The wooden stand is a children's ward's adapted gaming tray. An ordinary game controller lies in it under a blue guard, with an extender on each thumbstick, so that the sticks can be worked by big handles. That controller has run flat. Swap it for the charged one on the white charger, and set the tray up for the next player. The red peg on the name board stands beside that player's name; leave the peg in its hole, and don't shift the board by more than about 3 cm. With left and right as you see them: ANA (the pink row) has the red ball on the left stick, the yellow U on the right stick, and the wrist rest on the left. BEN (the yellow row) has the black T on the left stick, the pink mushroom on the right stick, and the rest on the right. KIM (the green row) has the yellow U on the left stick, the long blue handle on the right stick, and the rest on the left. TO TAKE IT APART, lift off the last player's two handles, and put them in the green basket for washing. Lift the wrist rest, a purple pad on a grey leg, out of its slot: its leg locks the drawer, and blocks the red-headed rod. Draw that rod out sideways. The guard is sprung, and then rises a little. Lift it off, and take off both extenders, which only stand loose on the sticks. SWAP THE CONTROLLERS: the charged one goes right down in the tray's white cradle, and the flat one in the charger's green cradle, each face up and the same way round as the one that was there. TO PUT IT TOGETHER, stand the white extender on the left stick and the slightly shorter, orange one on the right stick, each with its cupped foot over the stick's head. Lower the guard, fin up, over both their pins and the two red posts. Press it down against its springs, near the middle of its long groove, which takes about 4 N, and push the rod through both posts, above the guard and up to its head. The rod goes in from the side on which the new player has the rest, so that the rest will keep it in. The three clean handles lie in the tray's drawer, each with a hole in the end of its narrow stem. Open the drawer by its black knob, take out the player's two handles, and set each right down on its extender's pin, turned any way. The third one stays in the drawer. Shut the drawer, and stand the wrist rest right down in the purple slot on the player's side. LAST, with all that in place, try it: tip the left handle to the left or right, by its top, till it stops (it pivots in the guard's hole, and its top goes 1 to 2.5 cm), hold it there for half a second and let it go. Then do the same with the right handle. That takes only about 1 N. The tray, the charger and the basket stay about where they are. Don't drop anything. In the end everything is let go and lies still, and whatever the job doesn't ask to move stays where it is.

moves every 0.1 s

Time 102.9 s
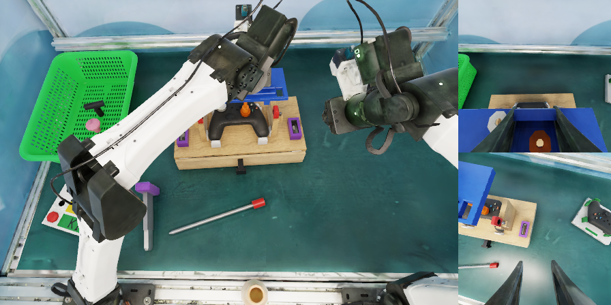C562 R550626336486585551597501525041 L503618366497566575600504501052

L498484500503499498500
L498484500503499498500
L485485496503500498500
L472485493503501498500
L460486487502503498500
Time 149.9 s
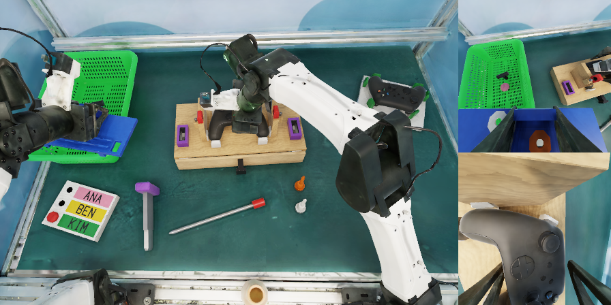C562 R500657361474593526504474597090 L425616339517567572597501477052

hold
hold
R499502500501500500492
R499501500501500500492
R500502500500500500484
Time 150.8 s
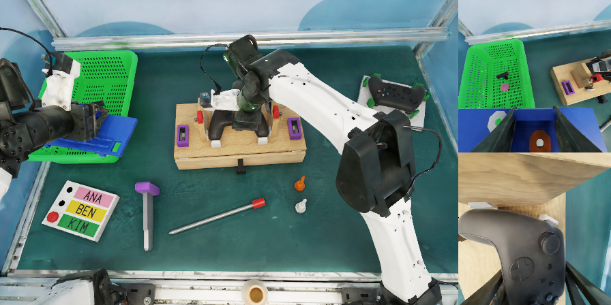C562 R500658361474593526504474597073 L425616339517567572597501477052

R500500499500500500492
R500490499500500500492
R500480499
R500469499
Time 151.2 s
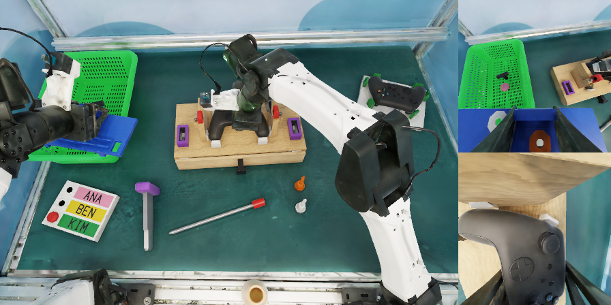C562 R500657361474593525503475597073 L425616339517567572597501477052

R500459500
R500453495
R501453490
R503466474
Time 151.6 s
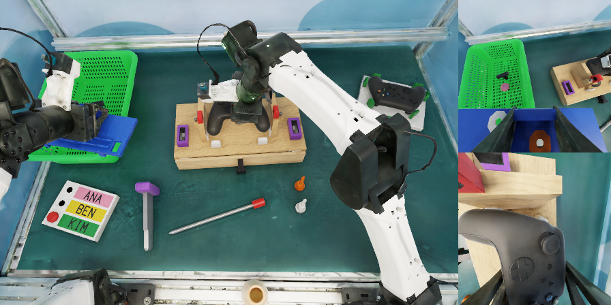C562 R500650360475594524503476597073 L425616339517567572597501477052

R503472461
R501469452504500502490
R498463449506500504484
R495463454507504505492
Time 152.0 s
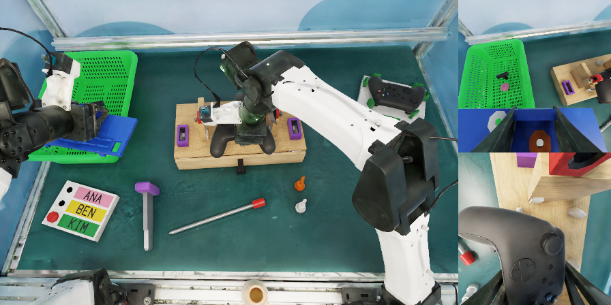C562 R502652343480596517501482598071 L425616339517567572597501477052

R494462463509509507492
R495464481509510507492
R498465480508516507490
R500466477507521506490
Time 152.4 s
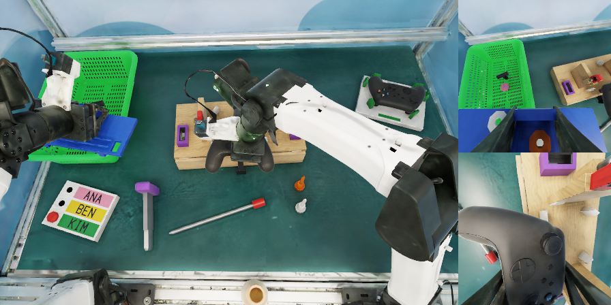C562 R502649332481596520509481598071 L425616339517567572597501477052

R501468480506519505490
R508467480506521505490
R519469481505525505490
R536473484504528503490
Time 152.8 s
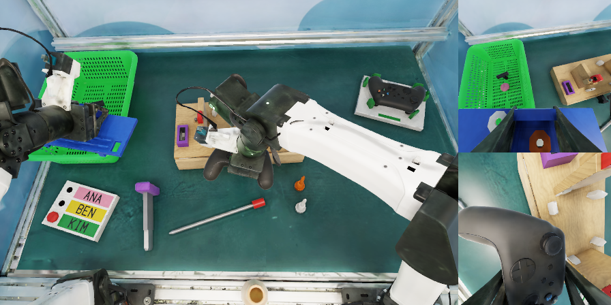C562 R504648324485596523527482595071 L425616339517567572597501477052

R543473489505529503490
R535474496505524503490
R537477497505523503490
R542480498505525503490
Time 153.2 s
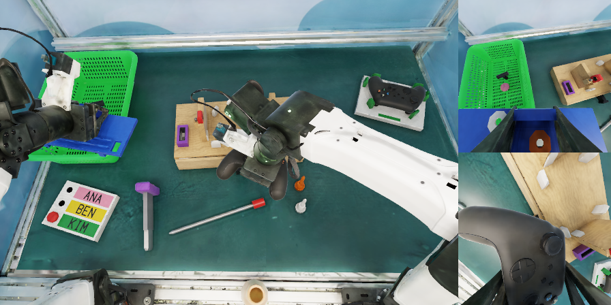C562 R514646320491597524547482587071 L425616339517567572597501477052

R538482498505521502490
R539479498505522502490
R540479498505523502490
R537482497505520502490
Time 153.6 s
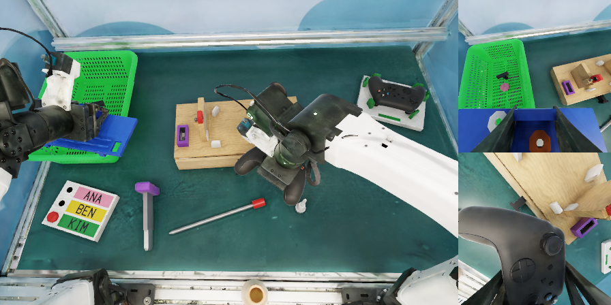C562 R525645317496597525563483576071 L425616339517567572597501477052

R542483495505522501490
R544483494505523500490
R538484496505520500490
R541484496505521499490
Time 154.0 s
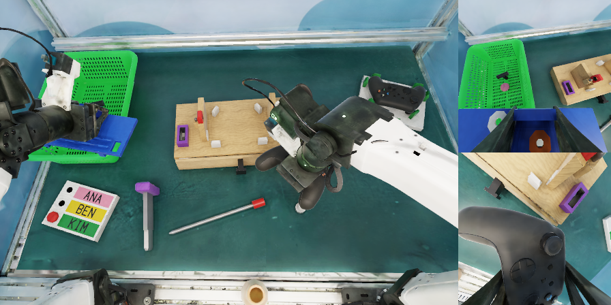C562 R535644315502597525576483562071 L425616339517567572597501477052

R544486495505522499490
R539487495505519499490
R543486493505521499490
R544486493506522499490
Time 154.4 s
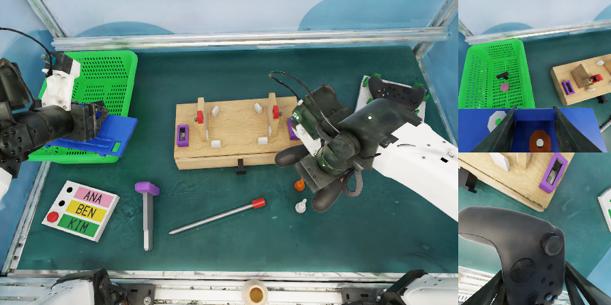C562 R546644313506597524587483547071 L425616339517567572597501477052

R539487494505519498490
R543488493505521497490
R545489493504522497490
R541490493504519497490
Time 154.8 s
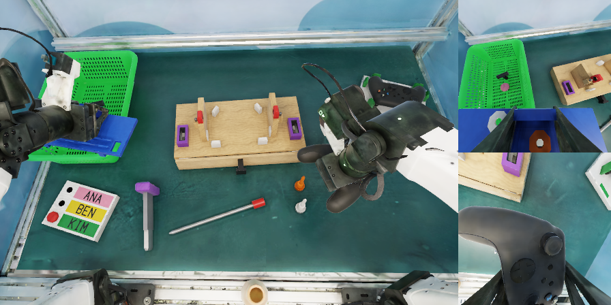C562 R557643311512597522594482528071 L425616339517567572597501477052

R544490492504520496490
R544490492505521496490
R538491492504518497490
R542495494504520496490
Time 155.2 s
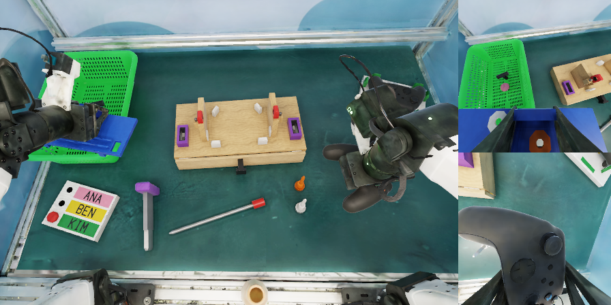C562 R568643309517597519598481510071 L425616339517567572597501477052

R543499496504521496490
R536499497504518496490
R536502502505519495490
R537505507507520495490
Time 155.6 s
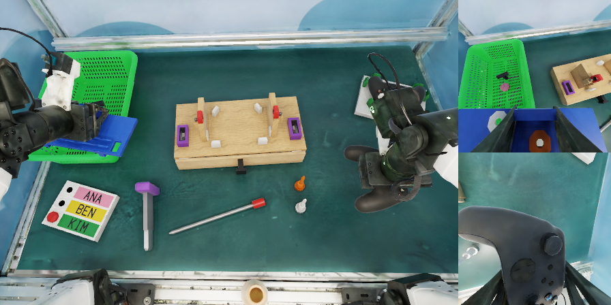C562 R578646307521597514598480491071 L425616339517567572597501477052

R532505507507517495490
R536509509506519494490
R536513512506519493490
R531512512505517494490
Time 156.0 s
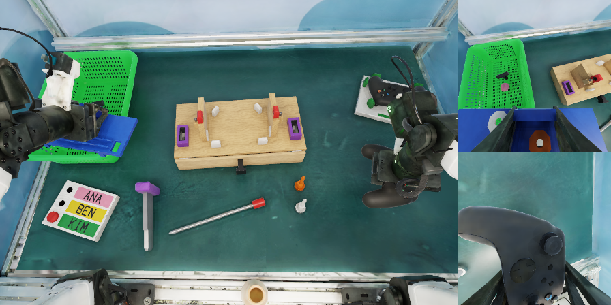C562 R587652308525596511594478473071 L425616339517567572597501477052

R536513512505519493490
R537513513506520493490
R534510512506518493490
R536512511506519492490
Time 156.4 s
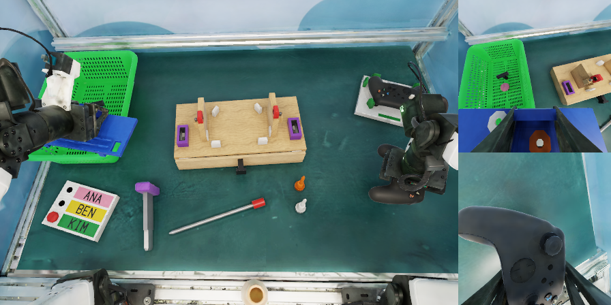C562 R596659310528596506587477456071 L425616339517567572597501477052

R537512512506520492490
R534509510505518492490
R530510508504516492490
R524509507504512492490
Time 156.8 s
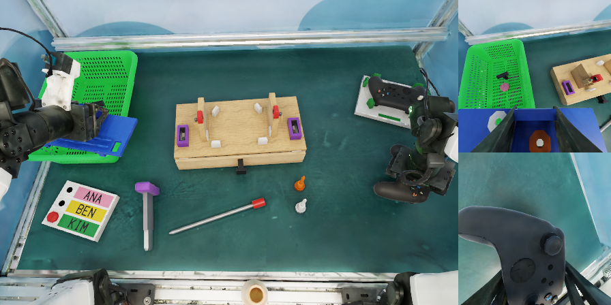C562 R603665312531595502578476443071 L425616339517567572597501477052

R521507506504510493490
R518507504503508493490
R515506503503505493490
R512505502503504493490
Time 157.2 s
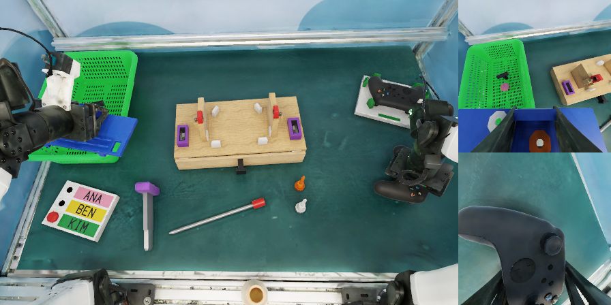C562 R605670313532595501575476439071 L425616339517567572597501477052

R511501501502503493490
R512500501502503494490
R512500501502503494490
R511502500502503494490
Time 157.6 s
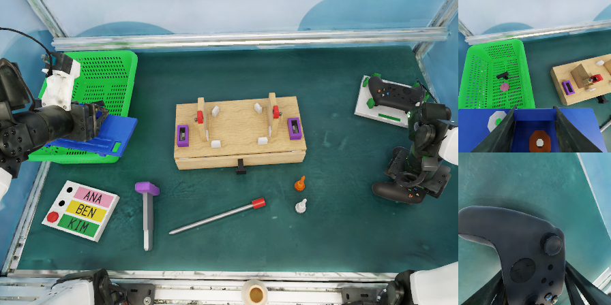C562 R606672314532595502574476438071 L425616339517567572597501477052

R510503499501502494490
R510501500501502494490
R509499500501502494490
R509499499501502495490
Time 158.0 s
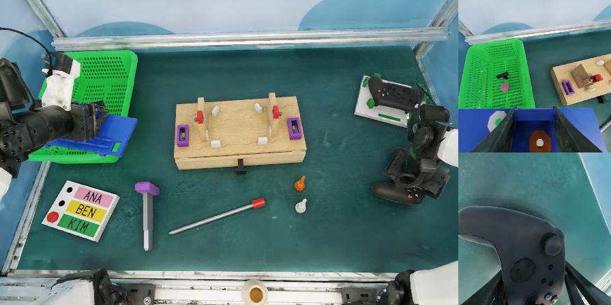C562 R606673314533594502574476437071 L425616339517567572597501477052

R509499499501502495490
R508499499501502495490
R508499499501502495490
R508499499501502495490
R509499499501502495490
R509499499501502495490
R508499499501502495490
R507499499501502495490
R507499499501502495490
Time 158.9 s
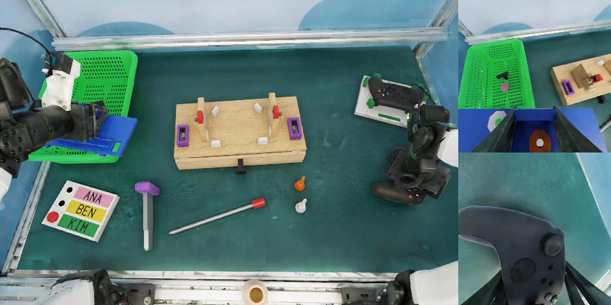C562 R606673314534594503574475437071 L425616339517567572597501477052

R507499499500502496490
R507499499500502496490
R506499499500502496490
R506499499500502496521
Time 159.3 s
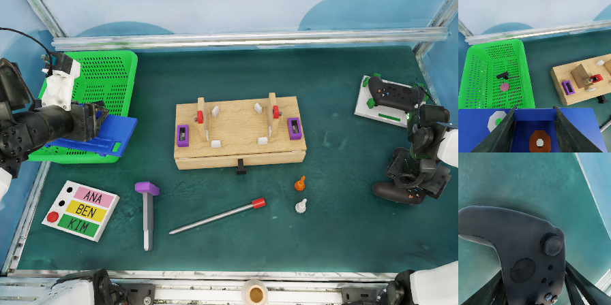C562 R607673314534594503574475437074 L425616339517567572597501477052

R506499499500502496521
R506499498500502496515
R505499496499501497500
R503500495
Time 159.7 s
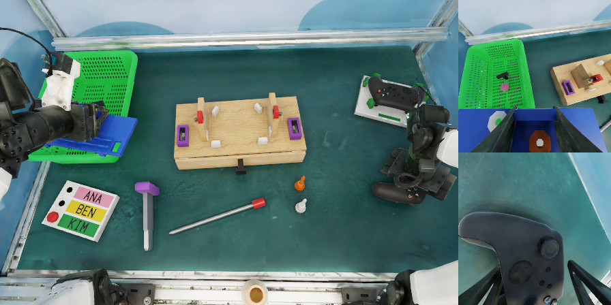C562 R608673315536593504573475436090 L425616339517567572597501477052

R503499496
R502499496
R502499496
R499489496
R497479496
R494465496
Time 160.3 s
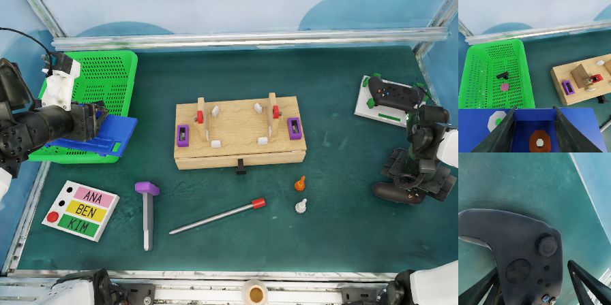C562 R607673314536593501572473436090 L425616339517567572597501477052

R493451499
R494451513505506500500
R495459521507513502500
R498474527508519504500
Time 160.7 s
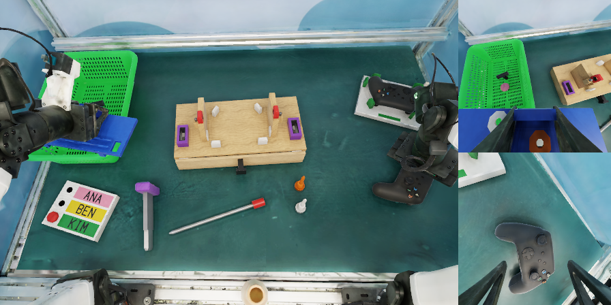C562 R607659321537593507567479429090 L425616339517567572597501477052

R498486529507522506500
R496494530507523507500
R496493532509524508500
R496491535511524508500
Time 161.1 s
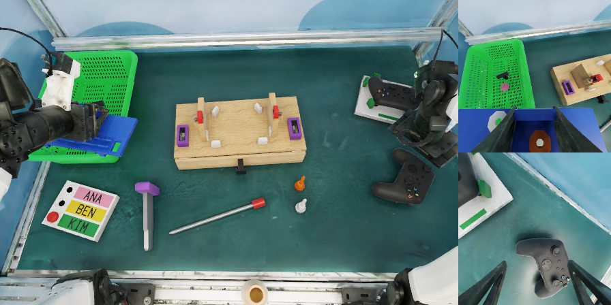C562 R608658333534594507551488415090 L425616339517567572597501477052

R496490536512524508500
R496491537511524508500
R496492536511525508500
R497493537510525509500
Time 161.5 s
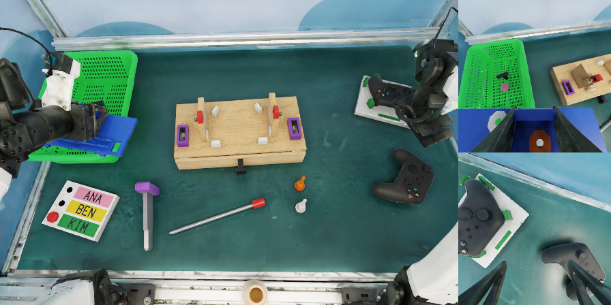C562 R609657346532594512529502404090 L425616339517567572597501477052

R496493536510525509500
R497494536510524510500
R496495535509524510500
R497495534509524510500
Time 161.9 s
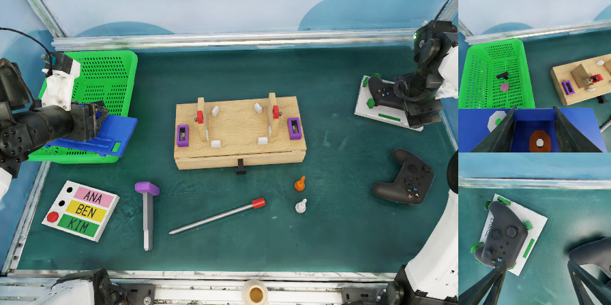C562 R610656361529594517505516401090 L425616339517567572597501477052

R496495531508523510500
R496496520505517508500
R496495515504515507500
R496495512503513507500
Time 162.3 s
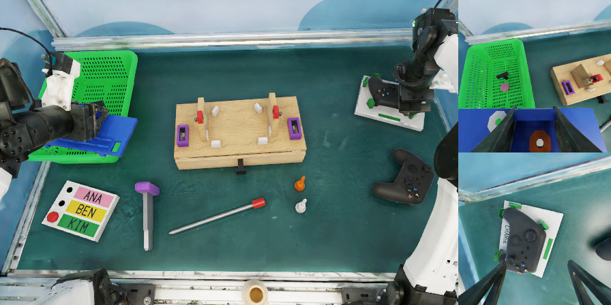C562 R610656370527594520487524404090 L425616339517567572597501477052

R497494513503511506500
R497495510502510505500
R497496506501508505500
R497496504500506504500
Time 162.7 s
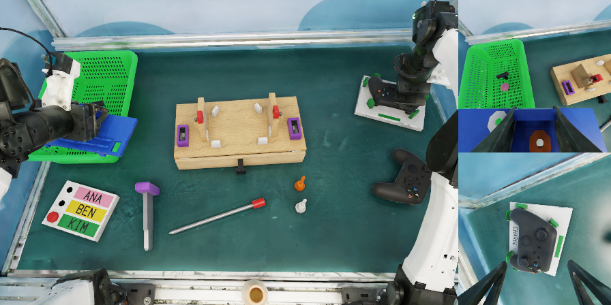C562 R610655375526594521476527407090 L425616339517567572597501477052

R497496504500505504500
R498495504500505504500
R498496504500505504500
R498496502499504504500
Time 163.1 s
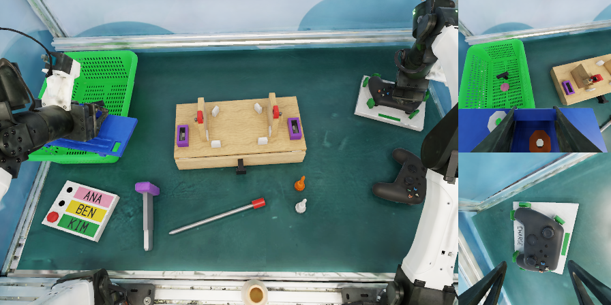C562 R610655378525594522471529409090 L425616339517567572597501477052

R498497498499503503500
R498498495498502502500
R498498494498501502500
R498498494
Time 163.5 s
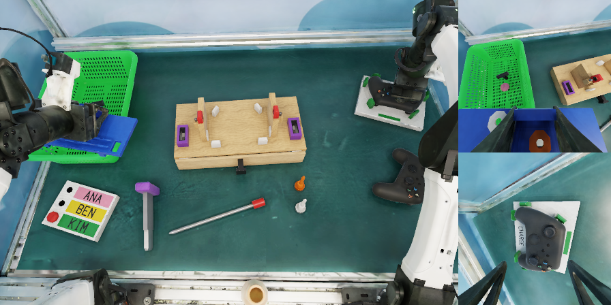C562 R610655379524594522469529410090 L425616339517567572597501477052

R498498494
R498498495
R498498495
R498498495
R498498495
R498498495
R499497495
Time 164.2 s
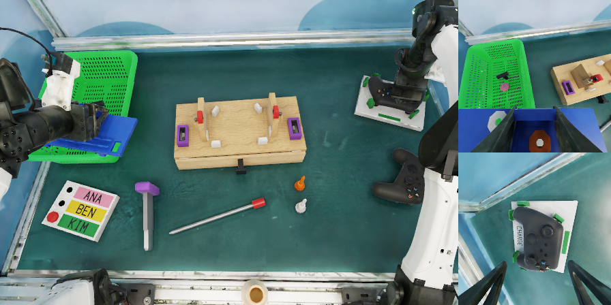C562 R610655378524595521468528409090 L425616339517567572597501477052

R500497497
R500496499
R501496500
R501496500
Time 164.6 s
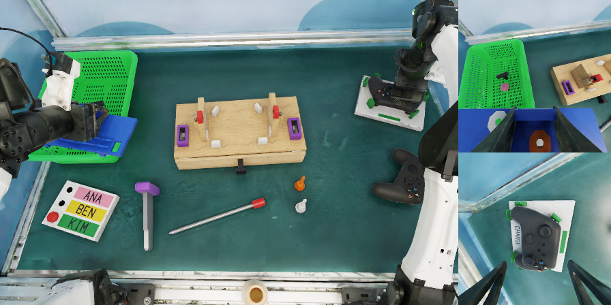C562 R610655377523595520468526409090 L425616339517567572597501477052

R501496501
R501496501
R501495501
R501496501
R501496501
R501496501
R501496501
R501496501
R501496501
R501496501
R500503503
R499510505501499500500
R500519506
R502525505
R502524505
